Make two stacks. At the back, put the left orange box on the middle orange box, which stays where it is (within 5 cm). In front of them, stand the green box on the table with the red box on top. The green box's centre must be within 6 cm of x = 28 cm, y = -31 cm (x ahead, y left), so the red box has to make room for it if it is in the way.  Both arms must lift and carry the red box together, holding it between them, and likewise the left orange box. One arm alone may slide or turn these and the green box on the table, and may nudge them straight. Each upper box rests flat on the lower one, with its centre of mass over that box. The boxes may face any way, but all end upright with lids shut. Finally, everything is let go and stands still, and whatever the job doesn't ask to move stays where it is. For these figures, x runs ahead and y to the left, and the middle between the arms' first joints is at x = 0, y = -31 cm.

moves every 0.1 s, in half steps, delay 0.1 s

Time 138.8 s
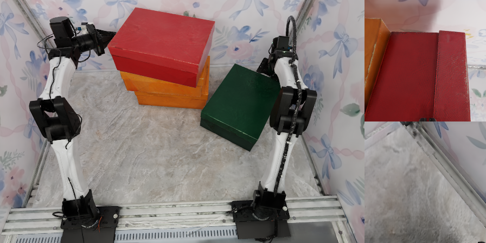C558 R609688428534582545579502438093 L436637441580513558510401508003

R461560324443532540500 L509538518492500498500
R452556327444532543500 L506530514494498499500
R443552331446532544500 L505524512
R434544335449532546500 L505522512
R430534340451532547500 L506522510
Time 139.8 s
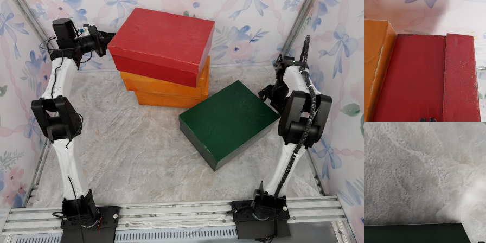C558 R599697386508600503552499414093 L437639442580514558510401510003

R419478386479532536500 L506522510
R414480392480532535500 L506522510
R411480398483532532500 L504522509
R408480400486532527500 L503518508
R403480405488530523500 L502512505
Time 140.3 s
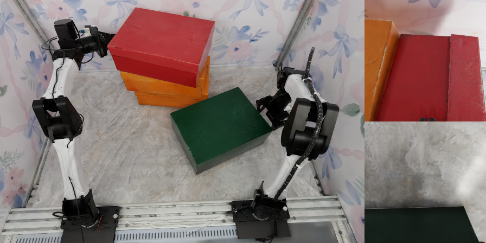C558 R588696369491600497534500406093 L437641442580514558510401511003

R398482414490528520500 L500508504
R402484420493528517500 L500508504
R403486423494530512500 L500508504
R405486423494530512500 L500508504
R403488427492530512500 L500508504
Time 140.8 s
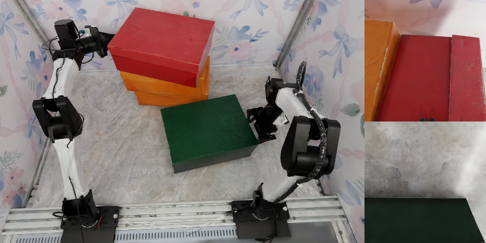C558 R572695356484599497519501402093 L437641443580514558510401511003

R404490428492530512500 L500508504
R406494429486532513500 L500508504
R406494429485532515500 L500508504
R405496435481532519500 L500508504
R402498438479530523500 L500508504
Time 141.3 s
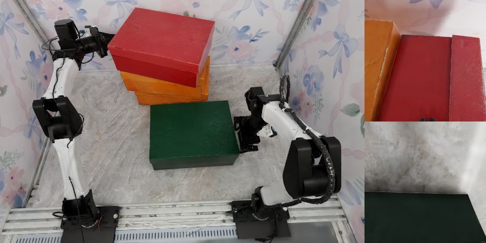C558 R554694346480598500504500400093 L437641443580514558510401511003

R407498445477528527500 L501506503
R411498449475526530500
R425494457477518527500
R439494462481510524500
R457494466485504517500
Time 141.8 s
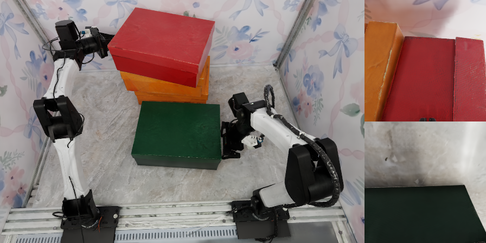C558 R539695341467594496492493401093 L437642443580515558509401512003

R474496468486502511500
R501494467486500506500
R526490464486498502500
R535478475496490503500
R540466487506480501500
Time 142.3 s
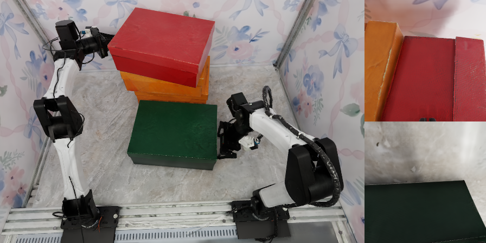C558 R537694342462593495489491401093 L437642443580515558509401512003

R536442509528462503500
R534424531544446502500
R525414551560424502500
R514412564569408497500
R497418571574396496500
